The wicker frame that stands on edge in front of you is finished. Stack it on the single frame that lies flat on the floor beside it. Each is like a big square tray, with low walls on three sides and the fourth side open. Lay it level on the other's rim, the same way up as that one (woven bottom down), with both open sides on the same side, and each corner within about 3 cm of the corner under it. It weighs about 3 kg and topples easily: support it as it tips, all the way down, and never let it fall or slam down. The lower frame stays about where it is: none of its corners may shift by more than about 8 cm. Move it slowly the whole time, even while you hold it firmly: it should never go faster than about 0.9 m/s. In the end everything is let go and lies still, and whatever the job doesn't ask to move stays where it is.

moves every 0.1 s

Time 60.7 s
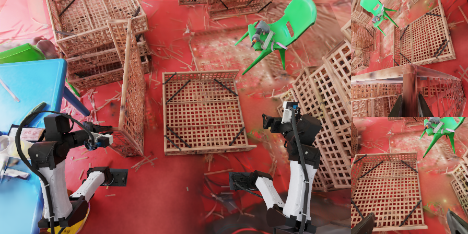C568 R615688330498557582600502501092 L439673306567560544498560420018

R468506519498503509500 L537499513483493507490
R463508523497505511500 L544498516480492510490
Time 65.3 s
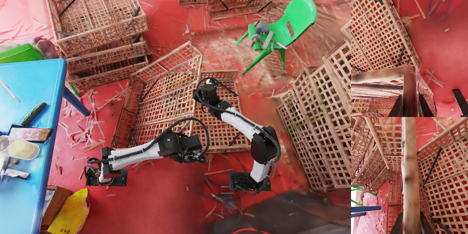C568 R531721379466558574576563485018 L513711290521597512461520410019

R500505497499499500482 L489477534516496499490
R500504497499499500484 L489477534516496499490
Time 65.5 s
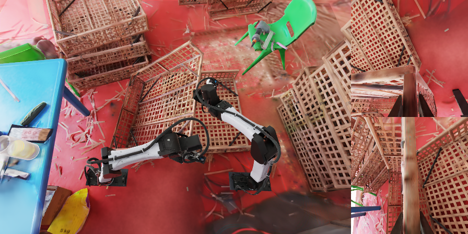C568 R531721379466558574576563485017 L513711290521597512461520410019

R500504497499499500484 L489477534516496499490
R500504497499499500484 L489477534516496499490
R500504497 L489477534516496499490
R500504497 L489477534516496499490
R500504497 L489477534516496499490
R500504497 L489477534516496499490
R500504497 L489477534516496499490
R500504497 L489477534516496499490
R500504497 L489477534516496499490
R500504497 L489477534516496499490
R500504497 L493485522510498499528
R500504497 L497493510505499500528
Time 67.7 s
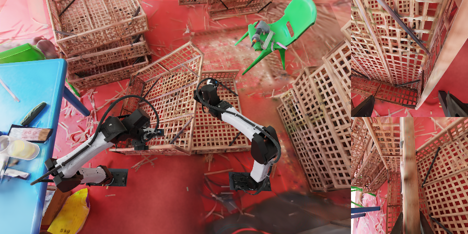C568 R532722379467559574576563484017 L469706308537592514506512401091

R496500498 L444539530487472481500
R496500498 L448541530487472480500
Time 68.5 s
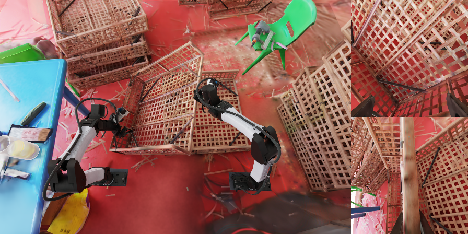C568 R532722379467559574576563484017 L433738335558576529566476429091

R496500498 L460551532487474479500
R496500498 L461552532487474479500
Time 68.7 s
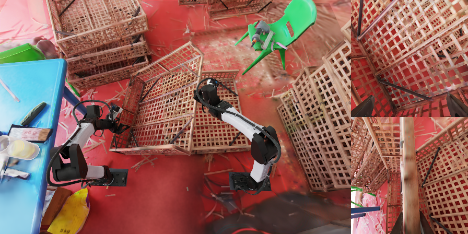C568 R532722379467559574576563484018 L425747342561571534573466441091

R496500498 L462554533487474480500
R496500498 L462554532486474480500
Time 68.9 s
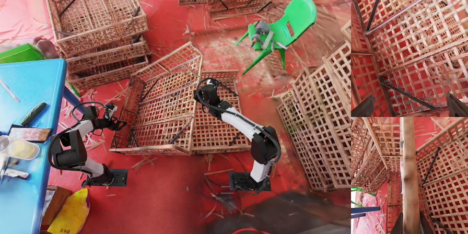C568 R532722379467559574576563484018 L418757348562567539577456454091

R496500498 L463555533486474481500
R496500498 L461553538488475482500
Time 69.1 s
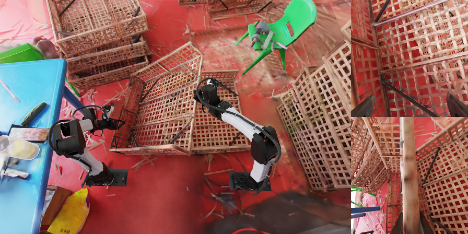C568 R532722379467559574576563484018 L412768352563565543578446468091

R496500498 L460550544491477484500
R496500498 L459551544492479486500
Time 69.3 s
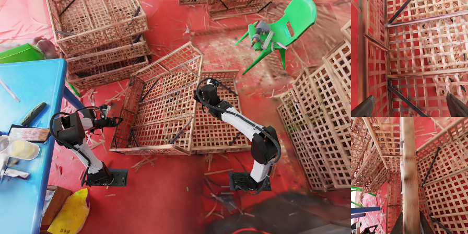C568 R532722379467559574576563484018 L406777359562562548576439480091

R496500498 L465548538494485489500
R496500498 L469543532496489493500
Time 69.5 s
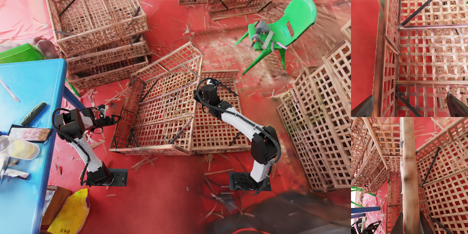C568 R532722379467559574576563484018 L401787365562561550574434488091

R496500498 L476532525499494496500
R496500498 L480524520500497498500
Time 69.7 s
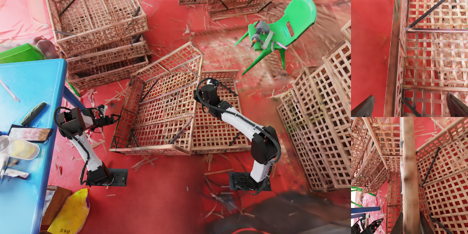C568 R532722379467559574576563484018 L398792368562560551573432492091

R496500498 L486513514
R496500498 L490506509
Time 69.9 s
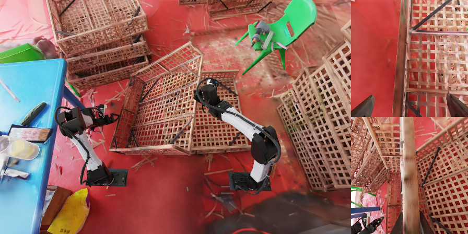C568 R532722379467559574576563484018 L396794370562560551573432492091

R496500498 L493502505
R496500497 L494502504
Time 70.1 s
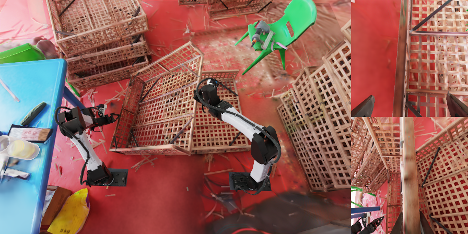C568 R532722379467559574576563484018 L396794370562559551573432492091

R496500498 L494502503
R496500498 L494503502
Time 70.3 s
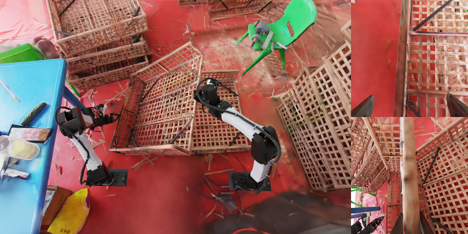C568 R532722379467559574576563484018 L396794370562559552572432492091

R496500498 L495502502
R496500498 L497502501
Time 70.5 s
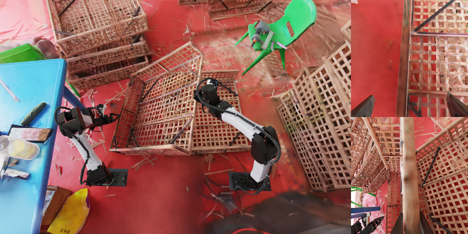C568 R532722379467559574576563484018 L395795371562559552572432492091

R496500498
R496500498
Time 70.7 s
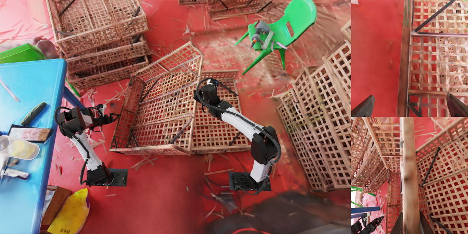C568 R532722379467559574576563484018 L395795371561559552573432492091

R496500498
R496500498
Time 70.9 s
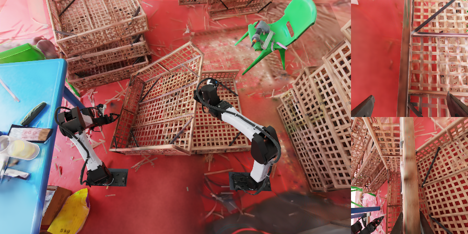C568 R532722379467559574576563484018 L395795371561559552573432492091

R496500498 L507508509500500500492
R496500498 L515516519501500500492
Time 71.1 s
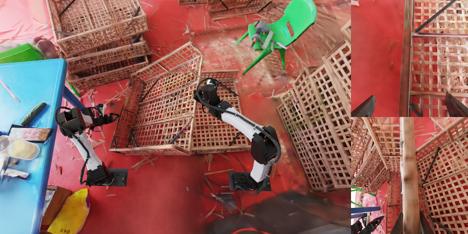C568 R532722379467559574576563484018 L394796372561559553573432491086

R496500498 L522523525500500499487
R496500498 L531525525498500498491
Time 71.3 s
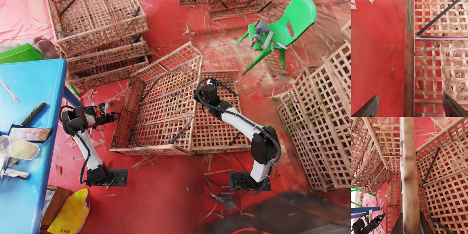C568 R532722379467559574576563484018 L398800377562558554573432489078

R496500498 L528521521497500498487
R496500498 L521516517497499499491
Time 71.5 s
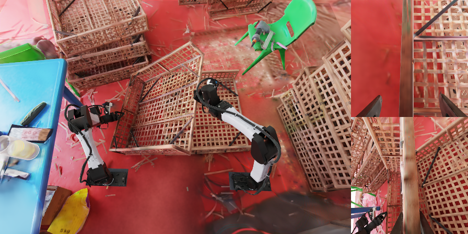C568 R532722379467559574576563484018 L401803379563557552572431488072

R496500498 L511509511497498500460
R496500498 L506504507498498500460
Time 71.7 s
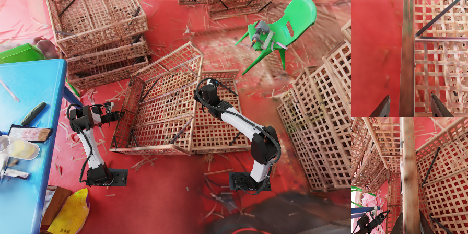C568 R532722379467559574576563484018 L403805381563557552571431490040

R496500498 L504501505499498501460
R496500498 L504501503499499501470
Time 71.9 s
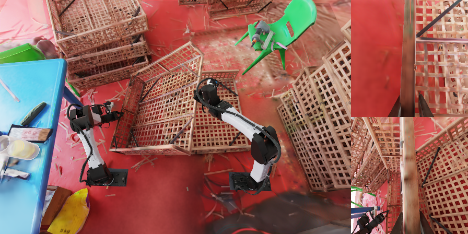C568 R532722379467559574576563484018 L403805381563557552571430490019

R496500498 L505502502499499501482
R496500498 L505501502499499501486
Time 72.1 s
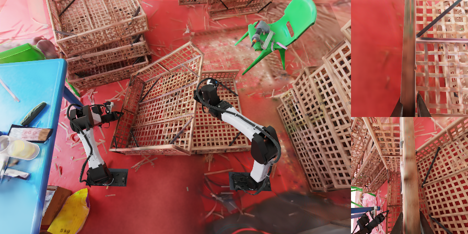C568 R532722379467559574576563484018 L403805381563557552571431490014

R496500498 L505501502499499501486
R496500498 L505501502499499501486
R498490498 L504493502
R499480499 L503484502
R500470499 L502476502
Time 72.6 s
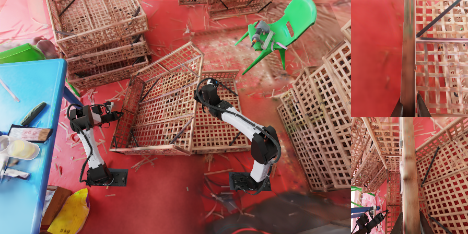C568 R532722379467560573576563483018 L403805381563557552571431490014

R500459500502498501490 L501468502
R499450502503498504490 L500461503
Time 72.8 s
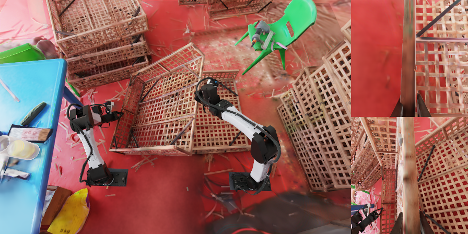C568 R534724378469565569580557483018 L403805381562559552573433489015

R498439504505499507490 L499455504
R498431509508501509490 L500451506500498497490
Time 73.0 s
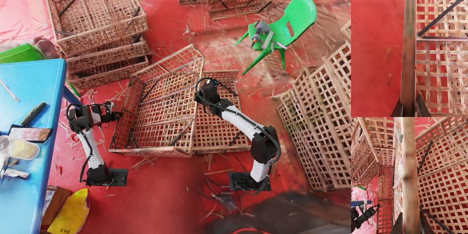C568 R534725376469568566582555482018 L402804380560562550575435490015

R499426511510502510490 L501448508501498495490
R498424511512502510490 L502447510502498495490
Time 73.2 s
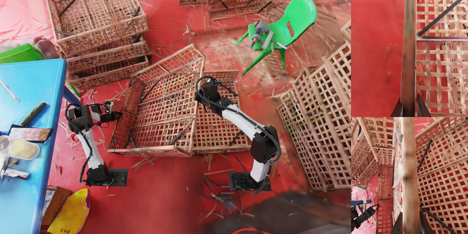C568 R534724376469570565582554481018 L402803379560563549575435490015

R497422511513502510490 L503446511503498494490
R497420511513502510490 L503444512504498494490
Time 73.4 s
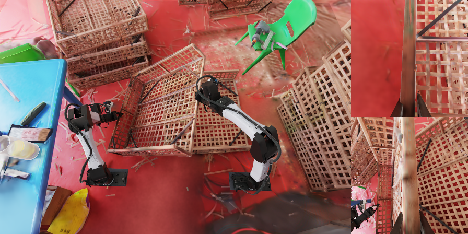C568 R534723376469570564582554480018 L403802378560563549575435491015

R496417511514502510490 L503442514504498494490
R496417511515502510490 L502440515505498494490
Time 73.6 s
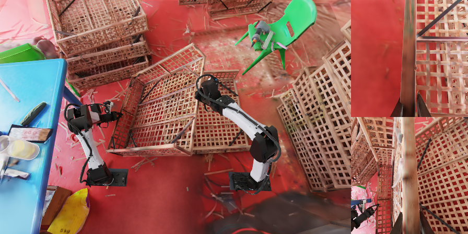C568 R534722376469571563582553479018 L403801378560564548575435492015

R496416511515502510490 L502439517506497494490
R496418511516502510490 L502441517506497494490
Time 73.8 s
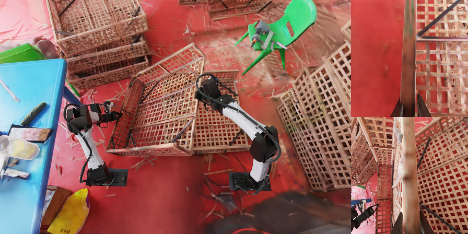C568 R534721376470572562582553478018 L403800377560564547575435493015

R496420510517502510490 L502444518506497494490
R496422510517502511490 L502444520506497494490
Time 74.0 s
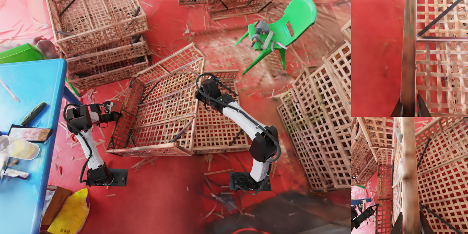C568 R534721376470572562582553478018 L403800377560565547575435493015

R496422510517502511490 L502445520506497494490
R496422510517502511490 L502444520507497494490
R496422510517502511490 L501444520507497494490
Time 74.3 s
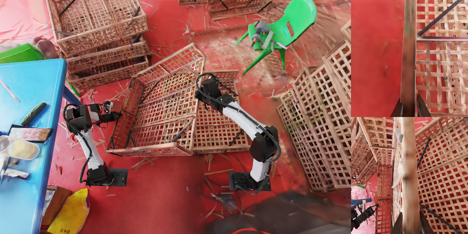C568 R534721376470572562582553478018 L403799376560565547575435493015

R496423510517502510490 L501446520507497494490
R495423509517502510490 L501448522507497494490
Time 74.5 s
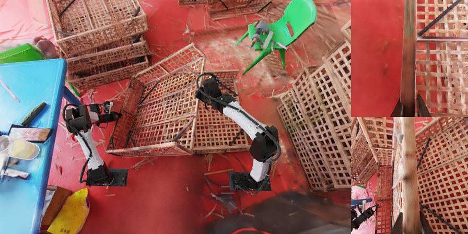C568 R535720377470572562582553478018 L403798376560566546576435494015

R495423509517502510490 L501450523507497493490
R494424509517502510490 L500451524508497493490
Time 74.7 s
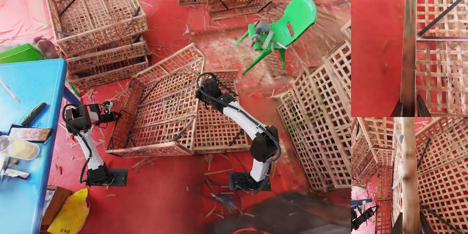C568 R535720377470572562582553478018 L403798375560566546576435494015

R494424508517502510490 L500452524508497493490
R494427507516502510490 L501454523507497493490
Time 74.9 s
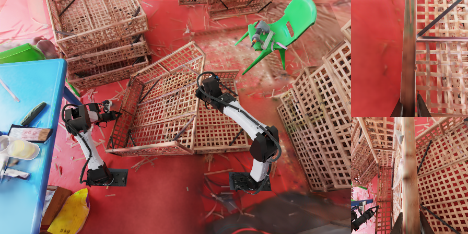C568 R534717378469570564582554480018 L402795377559565548576436493015

R495434505514502509490 L501461519506498493490
R497444501511501509490 L503471514504499493490
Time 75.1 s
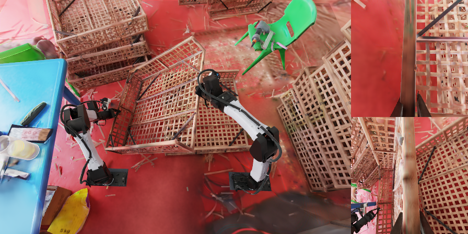C568 R534712380469566568581556483018 L401789380559563551576435492015

R498456497507501508490 L504482508502500493490
R499469495504501506490 L504491505501500495490
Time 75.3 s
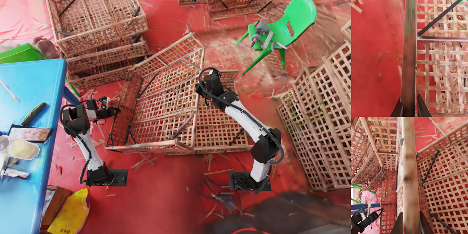C568 R533706380467562571579560484018 L402787380561560551573432492015

R500479497502500505490 L502496504
R502489498 L499498504
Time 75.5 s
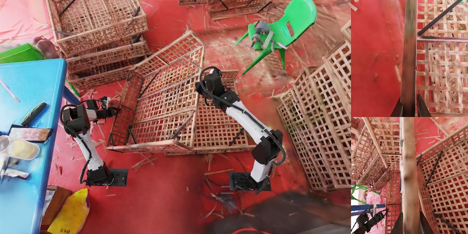C568 R532703380466560572576562484018 L404786380563559551572431492015

R503497499 L497500504
R503500500 L496500504
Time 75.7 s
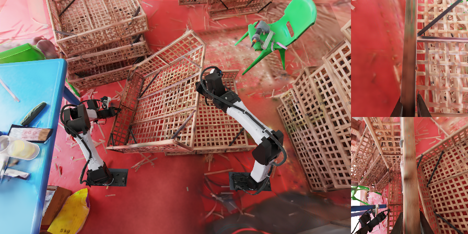C568 R532702379465560572576563484017 L404786380563559550571430492015

R503502501 L495500504
R503502501 L495500504
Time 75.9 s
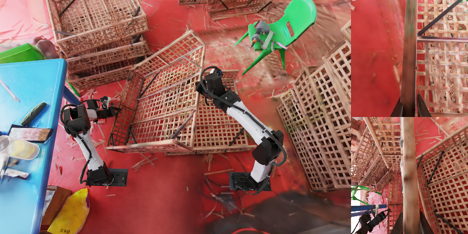C568 R532702379465560572576563484017 L404786381563559550571430492015

R513505502500498501490 L501491502502499505490
R523509504501498504490 L506483498502498507490
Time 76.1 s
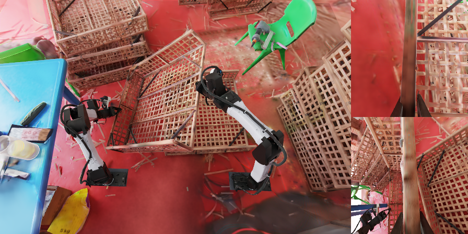C568 R532701380464560572575564484017 L404786381563559551571430492015

R542520506501497508490 L515470496502497512490
R560532507500496510490 L521462492501496516490
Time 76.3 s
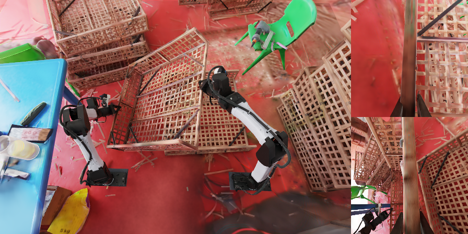C568 R539701382458553573570571489017 L406778383559560554575435491015

R569543508498495511490 L529465490499496518490
R570552508496495511490 L533472488498496518490
